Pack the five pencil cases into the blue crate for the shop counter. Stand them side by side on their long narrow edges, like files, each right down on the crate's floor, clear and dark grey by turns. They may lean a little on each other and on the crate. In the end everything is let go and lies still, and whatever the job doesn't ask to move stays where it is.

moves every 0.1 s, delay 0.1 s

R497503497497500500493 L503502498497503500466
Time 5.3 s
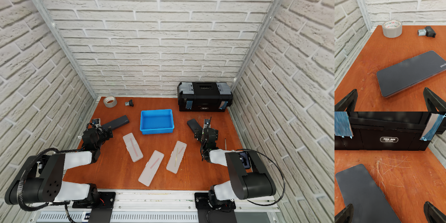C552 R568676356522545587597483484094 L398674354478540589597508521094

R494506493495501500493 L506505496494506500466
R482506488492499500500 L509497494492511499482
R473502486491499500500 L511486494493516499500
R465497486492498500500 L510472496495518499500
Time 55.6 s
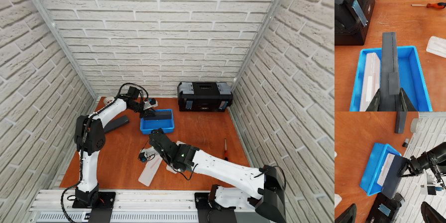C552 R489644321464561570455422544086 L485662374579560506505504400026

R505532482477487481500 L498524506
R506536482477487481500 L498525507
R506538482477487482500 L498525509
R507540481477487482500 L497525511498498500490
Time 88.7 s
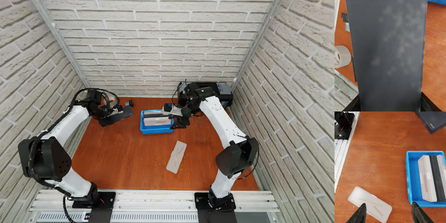C552 R507632336433574494490499599060 L417658362507591541542535416068

L519471508525499509490
L522472507528498509490
L515478505524497508490
L522473505526498507490
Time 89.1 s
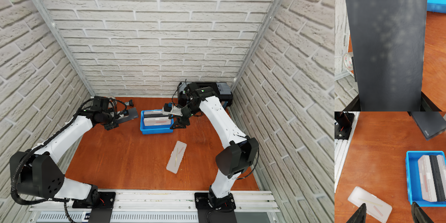C552 R507632336433574494490499599060 L426657358503584554533550420068

L524469508531498507490
L516472507527496505490
R500500501 L523470504528498504490
L525465506531497504490
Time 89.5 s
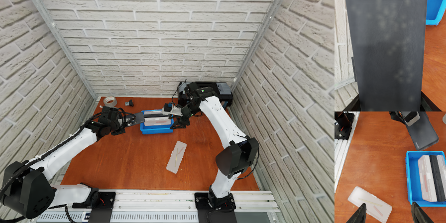C552 R507632336433574494490499599060 L436656354502575566524564427068

L517468507528496503490
R497500502 L524467503529497501490
R494500503 L525463503533497500490
R494499503 L518464504529496500490
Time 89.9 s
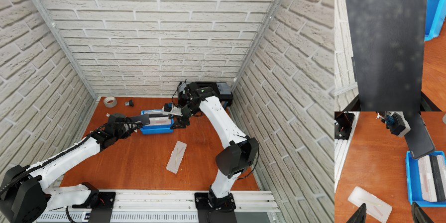C552 R507632336433574493490499599060 L444656351501562578517577438068

R490499504500501500500 L524461501530498499490
R487498506 L526457501533497498490
R488497506 L520460501530496497490
R484497507 L524460496531498496490
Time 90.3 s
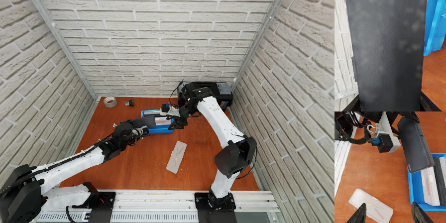C552 R504633335433574492489501599060 L454654347504547588510588453068

R482497507502502500500 L525458496533497495490
R484497507502502500500 L519463497528496495490
R482497507502502500500 L524468493527498496490
R481497509503502500500 L524467490528498495490
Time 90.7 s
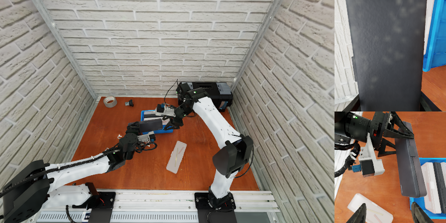C552 R498633335433574491488501599060 L464652343510528595505596471068

R484497509503502500500 L516470492524496494490
R485499509503502501500 L516477490520498496490
R487500510503502501500 L511476493518497495490
R487501510504501501500 L511482492515497496490
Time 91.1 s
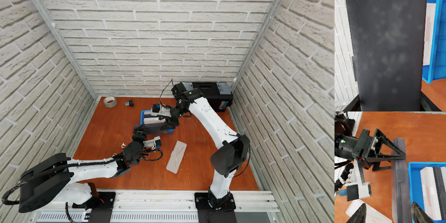C552 R493633335432573492488500599060 L472651340514513598499599487068

R487506508503501500500 L512486491512498498490
R489509506 L509485493509498497490
R492511506 L505484495508497497490
R496511505 L501481498507497495490
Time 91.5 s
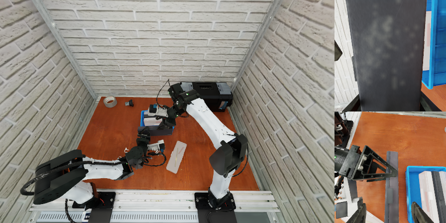C552 R490634335432573493487498599060 L478652337517508598494600493068

R498508505501501500500 L500478499506496493490
R499508504 L498476500505496492490
R500506503 L498475500505496491490
R500505502501501499500 L498472500506496491490
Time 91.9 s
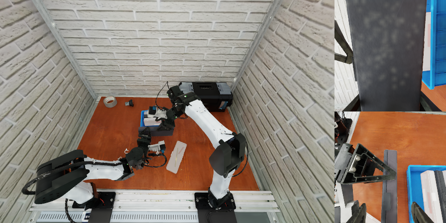C552 R489638335432573492488499599060 L478652336518507598492600495068

R500502502 L498469500506496490490
R500500502 L498469500506496490490
L498471501506496490490
R500498502 L498474501505496490490
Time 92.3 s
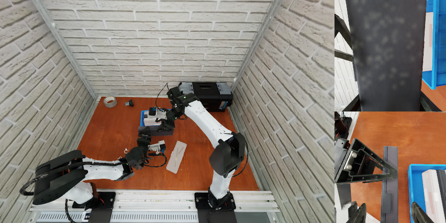C552 R489639335433574492488500599060 L479651336518506598492600495068

R500498502 L498476500505496491490
R501498502 L498476500505496491490
R501498501 L498476500505496491490
R501497500 L498478501505497491490
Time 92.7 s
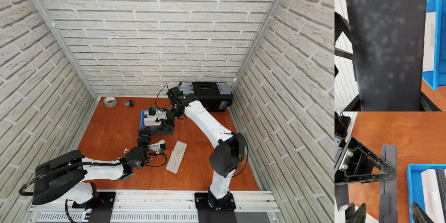C552 R489639336433574493488499599060 L479649336517505598493600496068

R501497500 L497483501504497493490
R500497499 L498491500502498495490
R500497499 L499496500
R500497499
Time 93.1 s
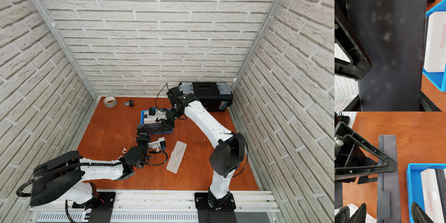C552 R489640336433574493489499599060 L478644337514500599500600500068

R500497499
R500498499
hold
hold
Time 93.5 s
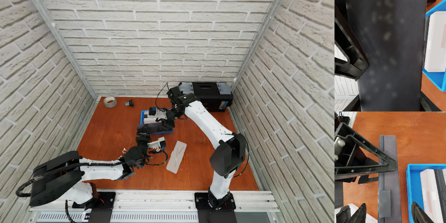C552 R489639336433574494489498599060 L478644337514500599500600500068

hold
hold
R500500500499499500460
R500500500499499500460
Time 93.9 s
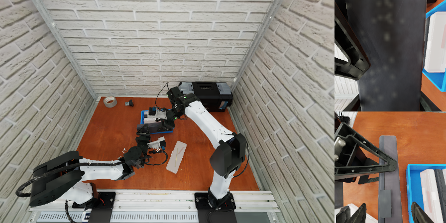C552 R489639336433574494489498599050 L478644337514500599501600500068

R500500500499499500460
R500500499499499500474
R500500499499500500474
R500500499499500500474
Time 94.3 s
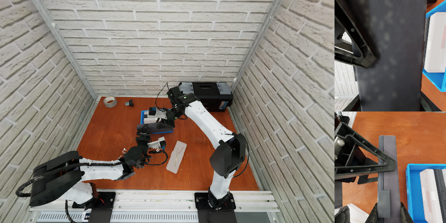C552 R489639336433574494489498599026 L478644336514500599501600500068

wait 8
L499501500500500501520
L498502500500500501520
R500500501 L497503496500498501518
R499500503 L495505492499497501500
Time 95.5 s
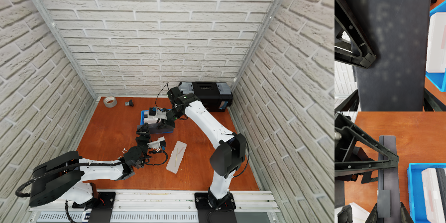C552 R490639335434574493489500599026 L478644336514500599501600500086

R498500510 L495509483496496501500
R499500517 L495514475493494500500
R498504529 L496521469488493500500
R500510537501500501490 L496528468485491500500
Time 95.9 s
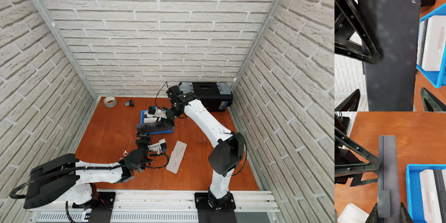C552 R488638338433574493488498599026 L479644331512502599504600497087

R501517542502500501490 L497525475484489498500
R502520542502501501490 L498520481484488496500
R501514529 L494517489488490498500
R500515526502500501490 L492516490488490499500
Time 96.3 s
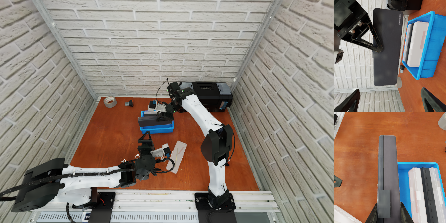C552 R488643351433574496490497599026 L482646324507516598513598483087

R499518527503500502490 L492515490487490498500
R499525530503500502490 L500509489486489495500
R500533531503501501490 L504510489484488494500
R500535525503501501490 L505518487481488496500
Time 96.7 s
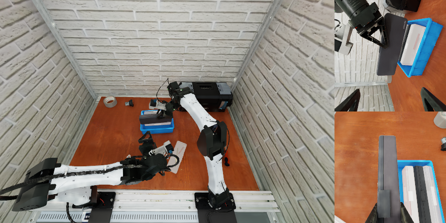C552 R488649358432573496491496599026 L485643322502526596527593474087

R499532519503500501490 L504523485479488497500
R500531511 L504524484478488496500
R501532507 L505523483477488496500
R502532504 L506525483476488495500
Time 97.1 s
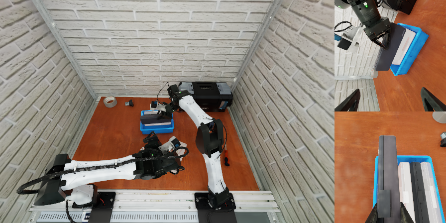C552 R488657363432573498491495599026 L492642320497543590544582462087

R501528505 L507526482476488495500
R501524506 L508531482476489494500
R501523506 L509536482476489494500
R501524505501500501490 L510542483476489494500
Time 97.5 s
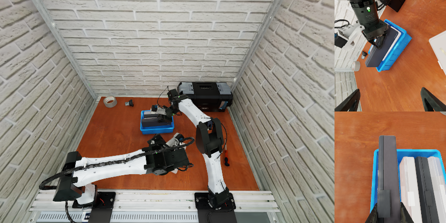C552 R488665363432573497491495599026 L498644316497561579560564452087

R502525505 L512546484476489494500
R502527506 L513548484476489494500
R502530507499500500490 L512549485476488494500
R502530509 L512548486476488493500
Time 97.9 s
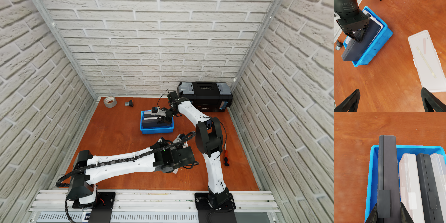C552 R488669364432573498491494599026 L505652312500577564572544447087

R502528510 L513547485476488493500
R502522511 L515547486476489492500
R501512510 L511537489483492495500
R500505509 L504528492488495499500
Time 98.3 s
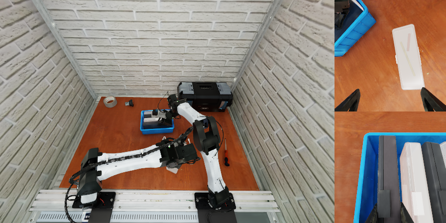C552 R488677365433574496491498600026 L510662309504588547583523449087

R500501507 L499520495493498503500
R500501506 L495518497495499505500
R501502505 L494517499497500506500
R501503505 L494517500497500506500
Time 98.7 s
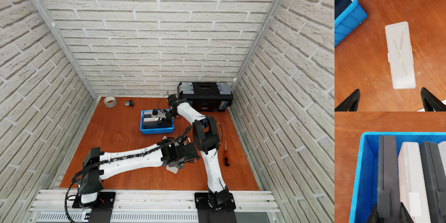C552 R488677366432573496491497600026 L512664307507590542585516450087

R501503504 L494516500498500506500
R501503502 L494512500499500505500
R500502501 L494506499499500504500
L495502499
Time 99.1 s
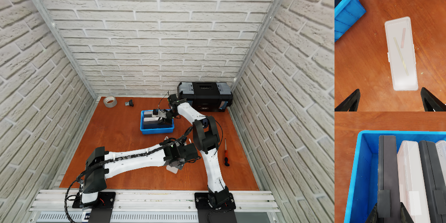C552 R488678367432573497491495599026 L511667307504591540585518450087

L496501499
L498501499
hold
hold
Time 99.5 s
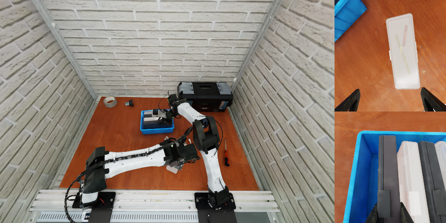C552 R488678367432573497491495599026 L510668307502592540584520450087

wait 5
R500501499499500499490
hold
R501501501499501499490
R501500503
R501500504499501499490
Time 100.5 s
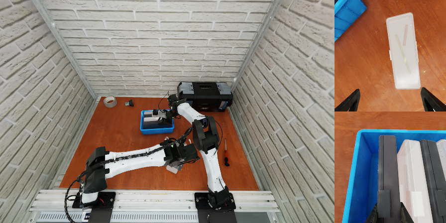C552 R488679367432573497491496599026 L510668307502592540584520450087

R501501504
R501502503
R502503503499502498490
R502502503
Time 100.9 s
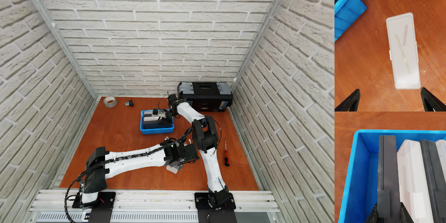C552 R488679368432573497491496600026 L510668307502592540584520450087

R502501502
R502501502
R502501502
R502501502
R502501502
R502501502
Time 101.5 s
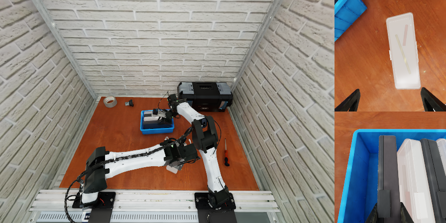C552 R488679368432573496492497600026 L510668307502592540584520450087

R502501502
R502500502
hold
hold
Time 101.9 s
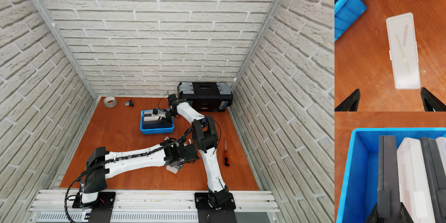C552 R488679368433574497492497600026 L510668307502592540584520450087

hold
hold
R501500500500500500514
R501500499499500500506
R501497498
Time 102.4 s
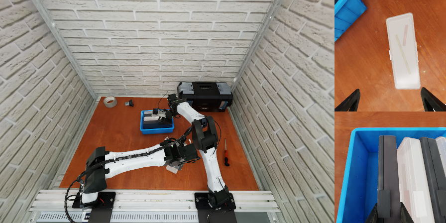C552 R488679368433574497492497600031 L510668307502592540584520450087

R501495498
R502488495498500499500
R502481494497499499500
R502472495
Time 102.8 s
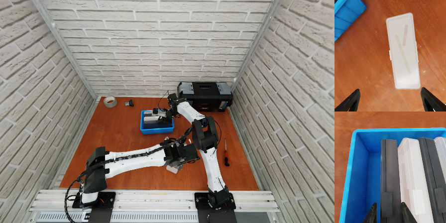C552 R489677369433574497493497600032 L510668307502592540584520450087

R502468496498500500500
R508469492498502499500 L502502499499499498500
R513469488497504498500 L505504498497498496500
R523465482497506497500 L508509497494497494500
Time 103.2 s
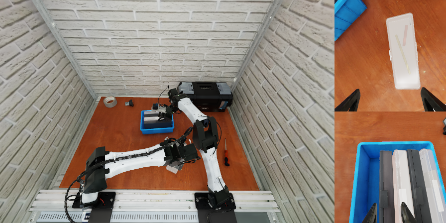C552 R489669370433574498494497600032 L510668307502592540585520450087

R529456479499508498500 L511513495491496493500
R530453477500508498500 L510516495490495493500
R530455476500508498500 L510519495490495493500
R530462474499508498500 L510519495490495493500
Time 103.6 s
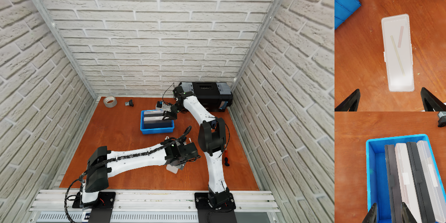C552 R497660366435576502502499600032 L513670307506593536587512453087

R532469470497508497500 L509520495489495493500
R526476475497506498500 L506519495491496495500
R525474476498506498500 L503521496492497496500
R527473474497507498500 L503521495493498497500
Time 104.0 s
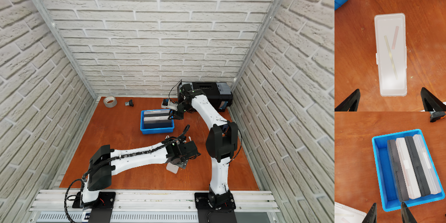C552 R506652361437578506510500600032 L516674307510595530590504457087

R531471469497508497500 L503522496493498497500
R525473473498506498500 L503519497494498498500
R526472473499506498500 L501520497495499498500
R528475473499507498500 L500520497495500499500
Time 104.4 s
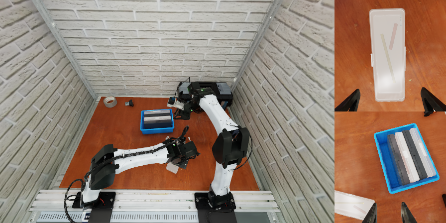C552 R515644357439579510517501598032 L517678307512595527591501459087

R533475470498508497500 L498522497496500499500
R526479475498507498500 L499517497496500499500
R526481474499507498500 L499519497497500500500
R529485471499507498500 L500520497497500499500
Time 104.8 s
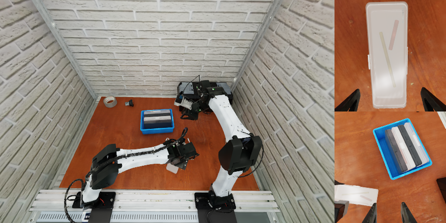C552 R524638353442580515526500597032 L517683307512596526591500459087

R532487469498508497500 L498522497497500500500
R536487469499509497500 L496524496497500500500
R533490470500508497500 L497522496497500500500
R529495470499506498500 L497520497497500500500
